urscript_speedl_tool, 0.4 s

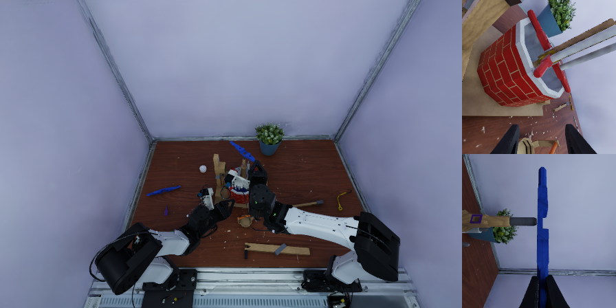R 82 593 436, 7 0 100, 0 -100 0, 11. L -28 783 371, 63 28 72, 54 -83 -16, 50. Camera 895, -2 77 64, 100 3 0

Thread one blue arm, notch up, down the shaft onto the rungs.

speedl(in_tool([-0.001, -0.028, 0.000, -0.01, 0.00, 0.00]), a=5) # right
rq_move(255) # right
speedl(in_tool([0.000, 0.000, 0.000, 0.00, 0.00, 0.00]), a=5) # left
rq_move(118) # left
